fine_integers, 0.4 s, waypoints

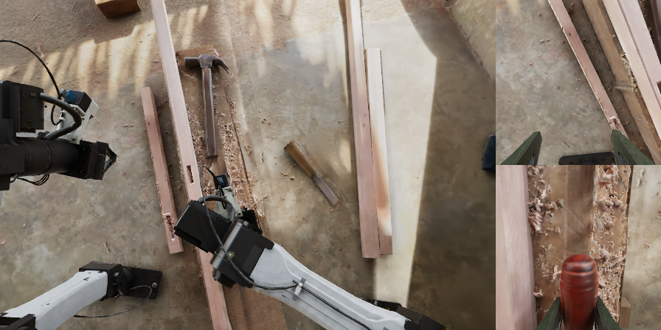R 178 34 143, 26 11 -96, 37 -93 -1, 30. L 271 322 253, 32 -3 -95, -9 -100 0, 69. Camera 148 -13 771, 26 5 -96, 12 -99 -1
17826,3433,14281,-29965,-5755,-4313,3048,27092,32169,25346,30841,-1356,5056,6911

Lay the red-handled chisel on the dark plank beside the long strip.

17958,3665,12387,-30084,-5496,-4858,0,27095,32168,25359,30820,-1283,5088,7032
